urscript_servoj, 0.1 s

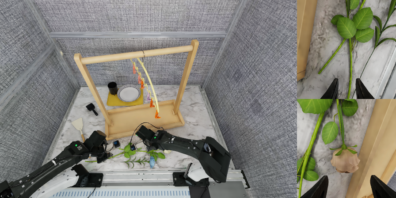R joints 57 83 49 -31 14 -62, 211 -52 72, 43 20 -88, 79 38 47, 70. L joints -38 48 29 -48 9 29, 131 164 69, 20 -38 -90, -93 -36 -6, 29. Camera -119 -60 882, 63 -1 -77, -1 -100 0
servoj([0.9975, 1.4544, 0.8610, -0.5465, 0.2462, -1.0756]) # right
rq_move(63) # right
servoj([-0.6572, 0.8422, 0.5130, -0.8380, 0.1657, 0.5116]) # left
rq_move(175) # left

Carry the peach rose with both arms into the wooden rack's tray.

servoj([0.9989, 1.4587, 0.8731, -0.5555, 0.2445, -1.0779]) # right
rq_move(62) # right
servoj([-0.6602, 0.8391, 0.5104, -0.8449, 0.1738, 0.5178]) # left
rq_move(176) # left
